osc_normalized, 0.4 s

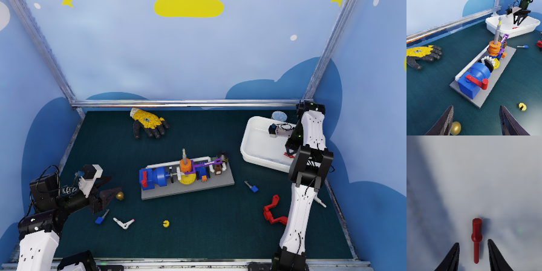R 471 -446 54, 0 6 -100, 87 -49 -3, 32. L 234 236 196, 65 -65 -39, -71 -71 0, 55. Camera -125 -58 883, 64 -1 -77, -1 -100 0

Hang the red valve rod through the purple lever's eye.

[-0.010, -0.005, -0.099, -0.017, -0.001, -0.004, 0.31, 0.000, 0.000, 0.000, 0.000, 0.000, 0.000, -0.14]
